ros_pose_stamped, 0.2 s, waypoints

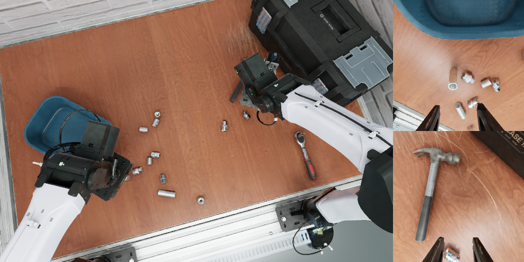R 356 -243 64, 33 -22 -92, -51 -86 2, 36. L 226 184 100, 2 -3 -100, 70 -71 4, 40. Camera 153 -1 768, 20 -6 -98, -25 -97 0
right_pose: {position: {x: 0.3558, y: -0.2433, z: 0.0642}, orientation: {x: 0.945, y: -0.257, z: 0.193, w: 0.064}}
right_gripper: {position: 0.0359}
left_pose: {position: {x: 0.2262, y: 0.1840, z: 0.1002}, orientation: {x: 0.925, y: 0.379, z: 0.004, w: 0.019}}
left_gripper: {position: 0.0399}

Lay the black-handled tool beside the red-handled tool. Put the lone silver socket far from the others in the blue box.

right_pose: {position: {x: 0.4235, y: -0.2352, z: 0.0479}, orientation: {x: 0.913, y: -0.314, z: 0.247, w: 0.086}}
right_gripper: {position: 0.0357}
left_pose: {position: {x: 0.2259, y: 0.1851, z: 0.0582}, orientation: {x: 0.916, y: 0.400, z: 0.000, w: 0.002}}
left_gripper: {position: 0.0413}
